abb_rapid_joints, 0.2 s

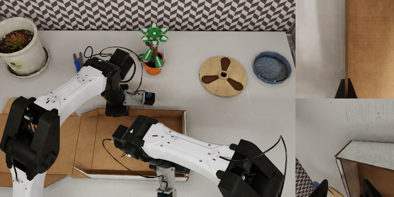R joints 58 115 87 -87 19 -107, 192 -97 80, 6 -51 -86, 19 85 -49, 52. L joints -27 125 98 -59 11 63, 371 75 35, -3 -21 -98, -100 3 3, 3. Camera -1 -5 851, 46 1 -89, 1 -100 0
T_ROB_R: MoveAbsJ [58.3,114.9,86.8,-86.7,18.8,-106.9], vmax, fine, tool0;
T_ROB_R: g_MoveTo 51.9;
T_ROB_L: MoveAbsJ [-27.3,124.7,98.0,-58.7,11.2,63.2], vmax, fine, tool0;
T_ROB_L: g_MoveTo 2.6;

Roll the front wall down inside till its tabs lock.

T_ROB_R: MoveAbsJ [54.5,111.6,88.1,-85.4,12.3,-101.8], vmax, fine, tool0;
T_ROB_R: g_MoveTo 52.1;
T_ROB_L: MoveAbsJ [-27.3,127.7,96.2,-55.7,9.8,63.2], vmax, fine, tool0;
T_ROB_L: g_MoveTo 0.0;
